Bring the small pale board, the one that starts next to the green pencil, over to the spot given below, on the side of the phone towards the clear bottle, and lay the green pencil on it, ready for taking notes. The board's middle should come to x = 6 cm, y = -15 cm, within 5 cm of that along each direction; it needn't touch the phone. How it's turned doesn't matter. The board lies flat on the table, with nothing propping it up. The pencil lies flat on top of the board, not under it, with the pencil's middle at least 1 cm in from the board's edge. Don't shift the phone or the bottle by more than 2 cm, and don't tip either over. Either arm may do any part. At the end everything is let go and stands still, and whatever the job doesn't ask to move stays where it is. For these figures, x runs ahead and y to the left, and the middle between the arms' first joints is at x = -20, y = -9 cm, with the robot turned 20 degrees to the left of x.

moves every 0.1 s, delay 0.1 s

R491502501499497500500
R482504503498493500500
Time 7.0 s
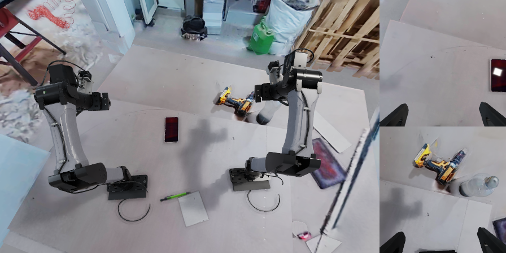C563 R577652363497588547600501506092 L399650352494587549600502509092

R466509504496487499500
R455512504495483499500
R441516500493479498495
R434519497492477497495
R429522490492475496492
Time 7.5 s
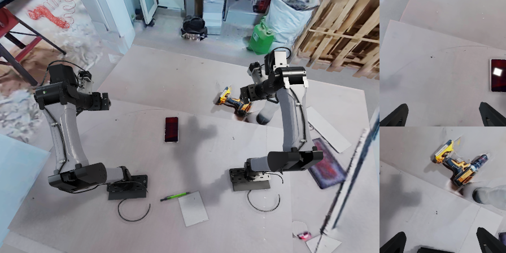C563 R560655364486591540595501530089 L399650352494587549600502509092

R430523485492476495495
R434523478493477494492
R436524475494477494494
R439526469494478494491
R440527466495478494494
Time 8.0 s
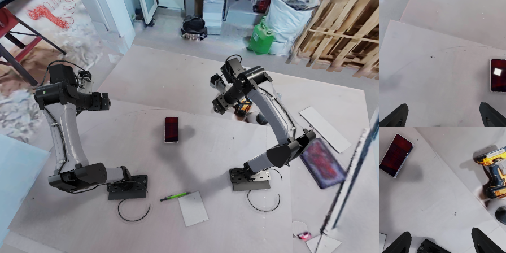C563 R529663356479595523576501565076 L399650352494587549600502509092

R444528460496478493491
R446529457497479493494
R451531453497479493493
R455533450498480493495
R460535447498480493494
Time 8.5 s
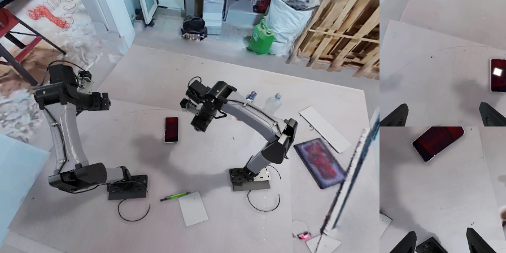C563 R505674337481598509548501588063 L399650352494587549600502509092

R463536445499480493500
R468537443500480493500
R472539442500481493500
R478541440501481493500
R481542439501482493500
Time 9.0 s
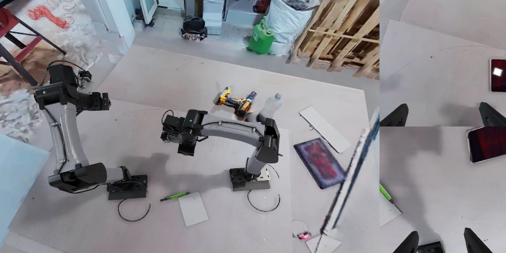C563 R491688312489599501517501599059 L399650352494587549600502509092

R487544439502482493500
R490545439502482493500
R495544445502484494500
R498541451502486495500
R501534462503490496500
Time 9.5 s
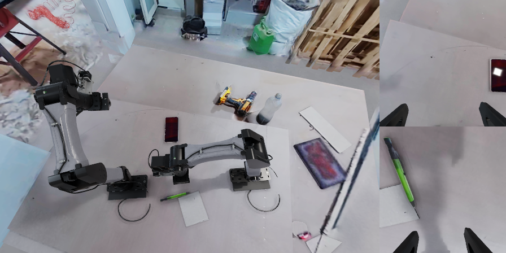C563 R485704286497600498488501599059 L399650352494587549600502509092

R502529469503492496500
R502522480503495497500
R503518487502497497500
R504512496502499497500
R505509500502501497500
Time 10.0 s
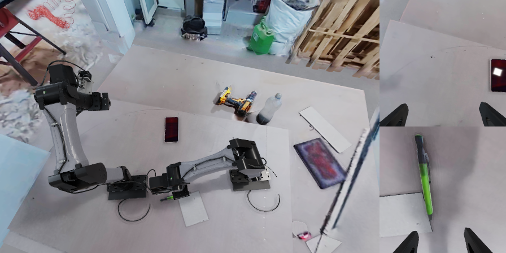C563 R484712275498600499476501597059 L399650352494587549600502509092

R506508501502501497500
R506508501503501496500
R506507501503501496500
R506507501503501496500
R504505500502500498500
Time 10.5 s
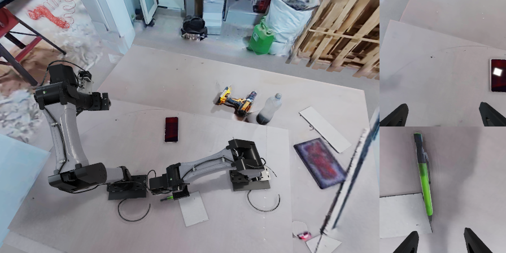C563 R484713275499600499477500597059 L399650352494587549600502509092

R503502500
R503501501
R503501501
R503501501
hold
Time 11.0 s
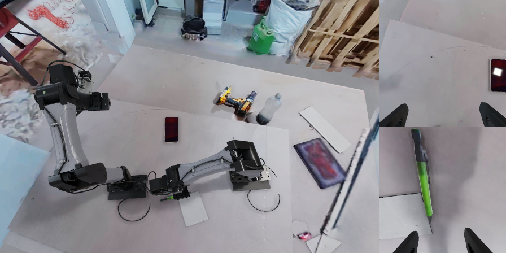C563 R485714275501600501477499597059 L399650352494587549600502509092

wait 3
R497500494
R493501488500498500500
R489506482500497500494
R484509479500497500494
R483514483499498501494
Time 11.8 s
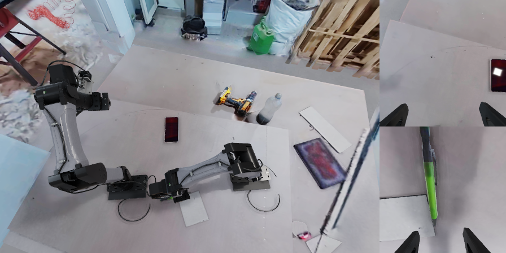C563 R485717272503600501474499597055 L399650352494587549600502509092

R484517488
R487518493499500503500
R488518494498501504500
R491517496498501503491
R494518497499501502491
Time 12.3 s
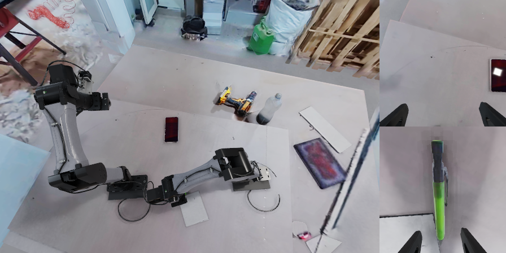C563 R482724268503600502473499596048 L399650352494587549600502509092

R494515497499500502483
R495513497499500502488
R495508498499500502494
R495506498
R496504498
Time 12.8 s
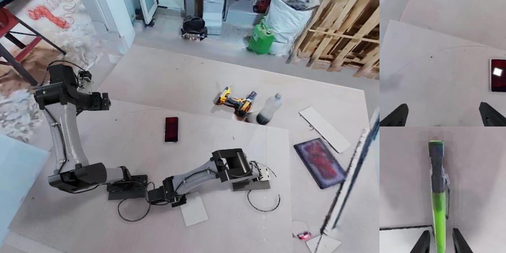C563 R481728268502600501473499596030 L399650352494587549600502509092

R497504498
R497504499
R498504498
R498503499
R499502499
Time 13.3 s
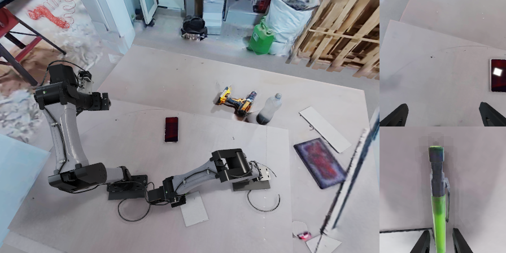C563 R481728268501600501473499596030 L399650352494587549600502509092

R499502499
R500502499
R500502499
R500502499
R500502499
R500499499500500499481
R501496499500500499481
R499496502501500500478
R496496505501501501488
R496497506502501501490
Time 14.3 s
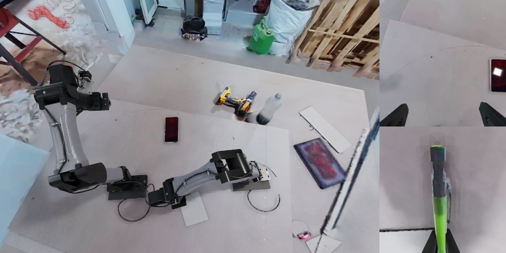C563 R481728266502600499472501596011 L399650352494587549600502509092

R496497506502501501490
R496497506502501501490
R496491506
R497487505
R497479505
R498471504
R503470496
R509471489501500500490
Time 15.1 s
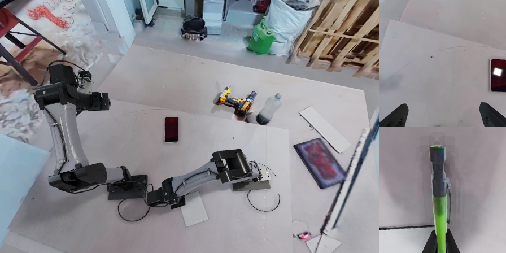C563 R480726267501600501472499596011 L399650352494587549600502509092

R521473471503499501490
R530473453505497503490
R535473441505497505490
R536474441505498506490
R534477446504501506490
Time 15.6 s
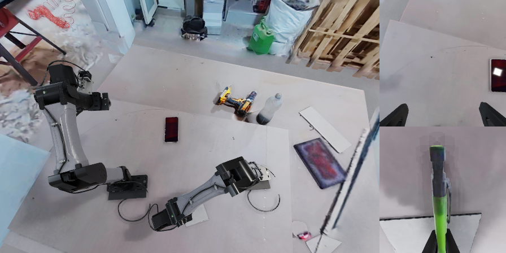C563 R489725251502600508465494594011 L399650352494587549600502509092

R531481449504502506490
R524486458502503505490
R519494468502503503490
R512501485503504501490
R506502495502504500490
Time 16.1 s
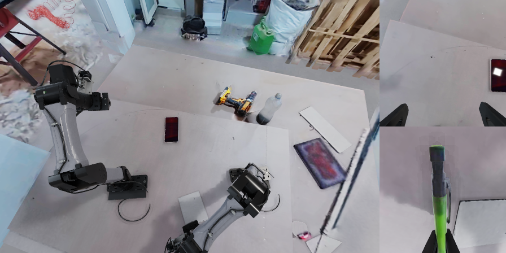C563 R501724229497599512463488592011 L399650352494587549600502509092

R503498502501503501490
R503496505
R506497508
R508497510
R505493507
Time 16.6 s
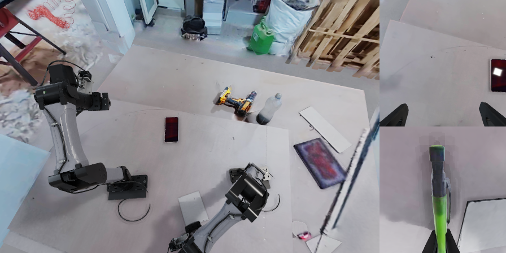C563 R502728231499599514465487593011 L399650352494587549600502509092

R504489505
R504489505
R504488505
R504488505
R504488505
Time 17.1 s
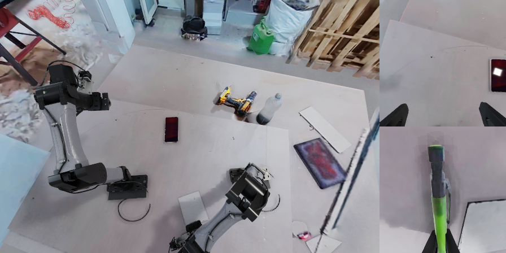C563 R502728231497599513465487593011 L399650352494587549600502509092

R503488504
R501489502
R500491501
R501494501
R501498501
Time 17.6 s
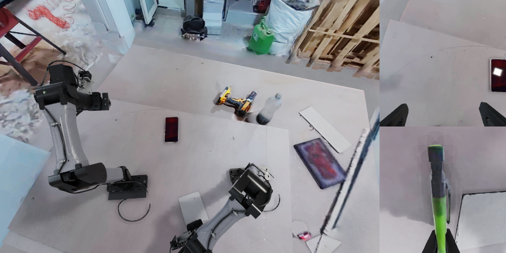C563 R503726232496599512466487593011 L399650352494587549600502509092

hold
hold
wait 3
R501503501
R504506503
R505508505
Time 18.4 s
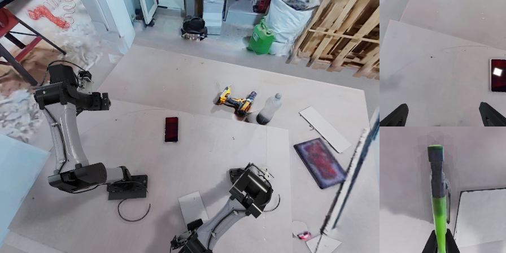C563 R504726233497599513466487593011 L399650352494587549600502509092

R504508504
R499504499498500502514
R496501495497500503500
R495500494497500503500
R495500494497500503490
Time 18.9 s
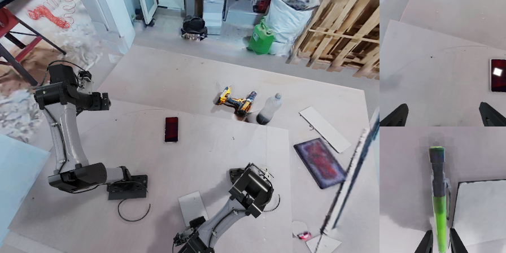C563 R507727235500599516465485593023 L399650352494587549600502509092

R495501494497500503490
R495501494497500503494
R496501495497500502500
R498501497
hold
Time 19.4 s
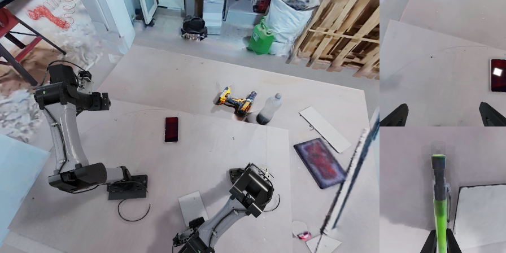C563 R505727234497599514466486593013 L399650352494587549600502509092

R499501502499501500500
R497500504500503500500
R493500509500506499500
R490500513500509499500
R485500522500513499500
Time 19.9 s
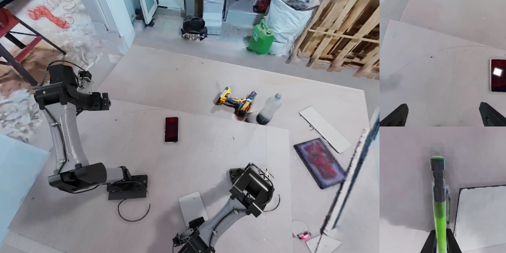C563 R505728234497599513467487594013 L399650352494587549600502509092

R481500528500517499500
R481500535500520499500
R481500540500521499500
R484500543500521499500
R486500544500520499500
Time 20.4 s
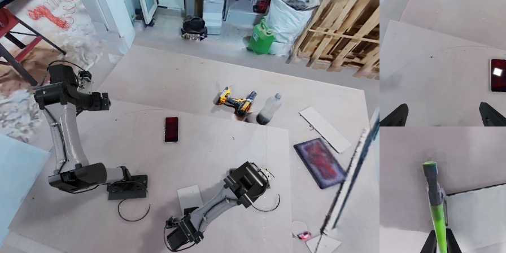C563 R498728246499599514489486598013 L399650352494587549600502509092

R489500544500519499500
R491500545499518499500
R494500545499516499500
R496501546499516499500
R499501545499514499500
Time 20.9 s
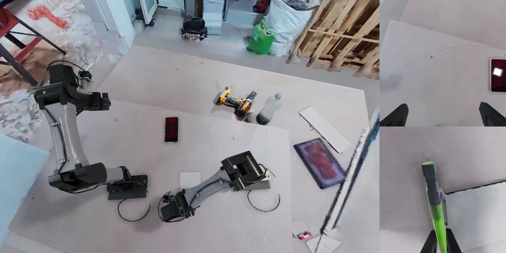C563 R494727265502599514513486598013 L399650352494587549600502509092

R500501544499514499500
R503501544499513499500
R504501544499512499500
R506501544499511499500
R507501544499510499500
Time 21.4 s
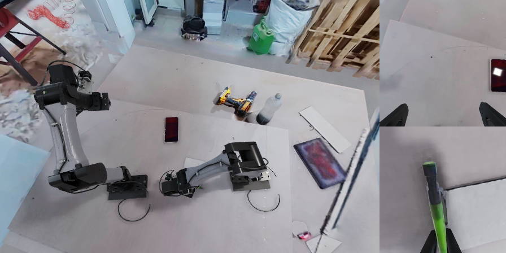C563 R495727283505599513533487593013 L399650352494587549600502509092

R509501544499508499500
R510501544499508498500
R512502543499507498500
R513502543499507498500
R517502542500505499500
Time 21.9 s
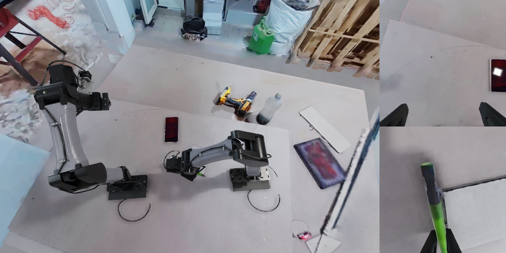C563 R499727300507599511548487587013 L399650352494587549600502509092

R518501542500505499500
R519501542499503499500
R519501542499503499500
R521502541496501501500
R522502539492500503500
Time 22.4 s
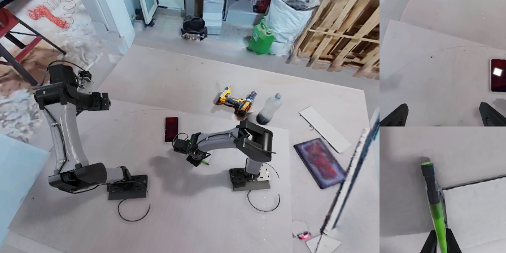C563 R508727319507599510559488580013 L399650352494587549600502509092

R519502533491499504500
R515502526490497505500
R509502515492495504500
R506502510494495503500
R503502504495495502500
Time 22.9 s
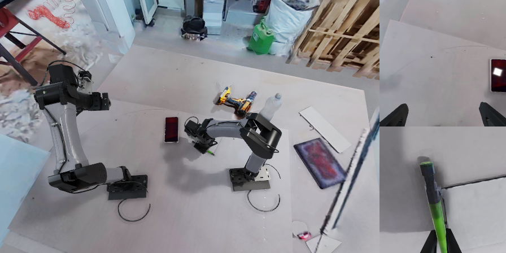C563 R515727330504600504563495578013 L399650352494587549600502509092

R501502501496496502500
R500502499496497502500
R500502498497497501500
R500501498497498501500
R500501498497498501500
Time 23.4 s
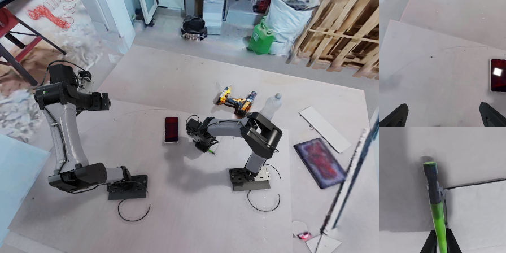C563 R516727331503600503561496579013 L399650352494587549600502509092

R500501499497499501500
hold
hold
hold
hold
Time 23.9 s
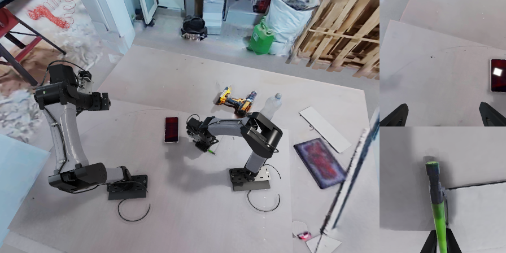C563 R516727331501600500560499580013 L399650352494587549600502509092

hold
R500501499
R499501497
R499501497500500499486
R499501498500500499486
R500501498500500499490
R500501499500500499490
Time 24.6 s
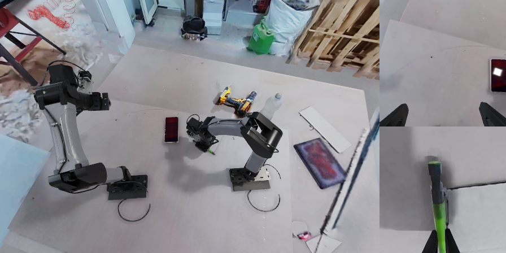C563 R516727331501600500560499580011 L399650352494587549600502509092

R500501498500500499490
R500495498
R500490499
R500482499
R500474499
R504473509
R509476519
R520486534
R528493546
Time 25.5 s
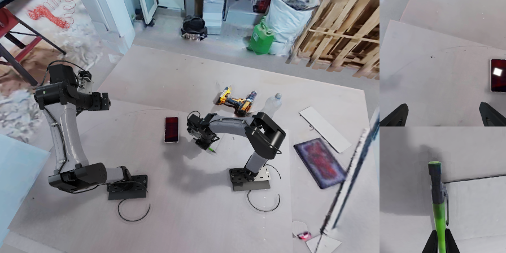C563 R517722333501600500560499580011 L399650352494587549600502509092

R523501540
R515508529500496500490
R506512515499494499490
R499513509500495500490
R498511507501497501490
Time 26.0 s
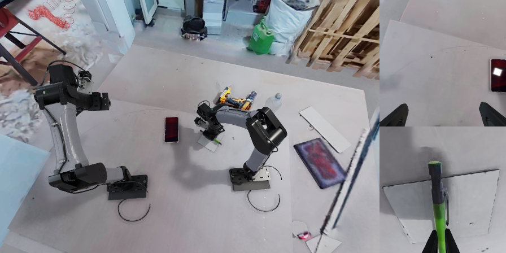C563 R526724344502600499561500579011 L399650352494587549600502509092

R498511506
R500510503
R501509502
R501507501
R501507501
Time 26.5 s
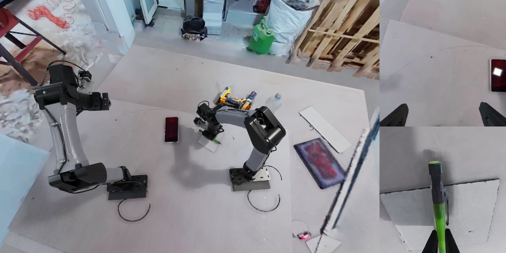C563 R525725346500600501560499580011 L399650352494587549600502509092

R502506501
R502506500
R502505500
R502503500
hold
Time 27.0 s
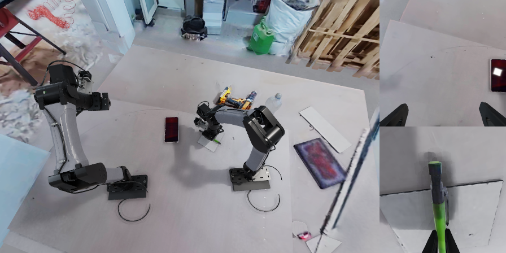C563 R525726346501600500560499580011 L399650352494587549600502509092

hold
hold
hold
R500500499500500499520
R500500500500500499520
R500500500500500499516
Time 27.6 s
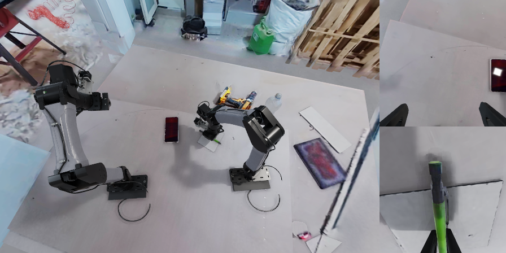C563 R525727346501600500560499580021 L399650352494587549600502509092

hold
hold
hold
R500494500500500500512
R499489500500500500512
R499475500500500500519
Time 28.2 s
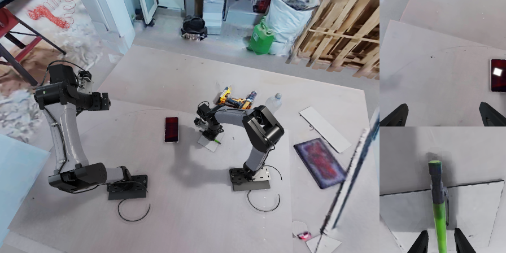C563 R525727346501600500560499580038 L399650352494587549600502509092

R499460500500500500513
R498447502501500501513
R500440500502500501506
R503449497
R505461494
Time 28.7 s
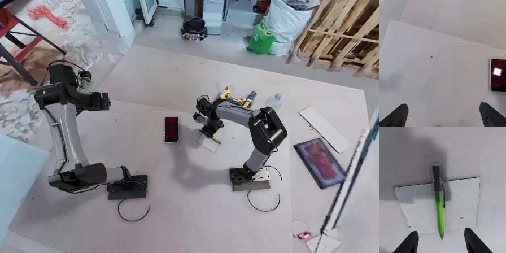C563 R524715348500600501560499580059 L399650352494587549600502509092

R507476492
R505483494
R503485496
R501485499
R500485500
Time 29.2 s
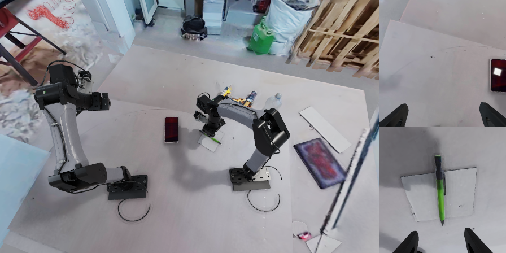C563 R525711346503600498560500580059 L399650352494587549600502509092

R499485500
R499487501
R499491500
R500496500
hold
